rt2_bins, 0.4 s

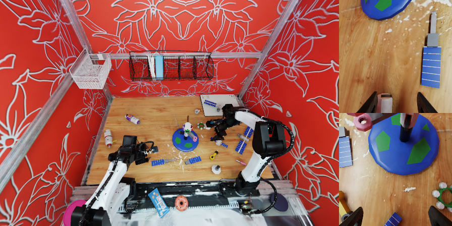R 313 -190 87, -4 59 -81, 100 9 2, 89. L 194 209 82, 42 -45 -79, -91 -23 -35, 53. Camera -148 96 863, 64 -2 -77, -3 -100 1

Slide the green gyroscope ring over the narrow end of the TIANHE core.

0 164 122 130 106 126 112 11 127 146 126 153 121 136 107
